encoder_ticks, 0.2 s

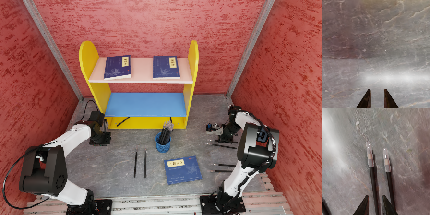R joints -18 103 68 -55 -10 -90, 310 -376 61, 6 16 -99, 95 -31 1, 19. L joints -5 89 56 -43 -1 -4, 309 283 74, 23 0 -97, 0 -100 0, 19. Camera -125 -22 855, 66 -2 -75, -3 -100 0
1845,3219,2825,1421,1934,1022,19,1993,3060,2681,1557,2035,1997,19

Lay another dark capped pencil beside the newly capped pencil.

1813,3279,2900,1374,1910,916,19,1993,3060,2681,1557,2035,1997,19
